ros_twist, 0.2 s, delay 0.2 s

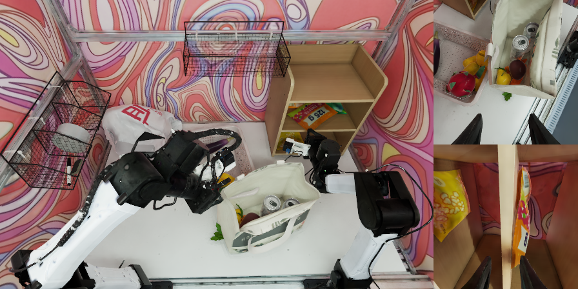R 509 -304 167, 99 -5 -13, 13 0 99, 29. L 174 73 328, 30 -51 -81, -86 -52 0, 50. Camera -131 63 872, 65 0 -76, -1 -100 -1

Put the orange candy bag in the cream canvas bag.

right_twist: {linear: {x: 0.000, y: -0.001, z: 0.001}, angular: {x: 0.00, y: -0.01, z: 0.01}}
right_gripper: {position: 0.000}
left_twist: {linear: {x: -0.001, y: -0.003, z: -0.002}, angular: {x: 0.00, y: 0.01, z: -0.02}}
left_gripper: {position: 0.050}
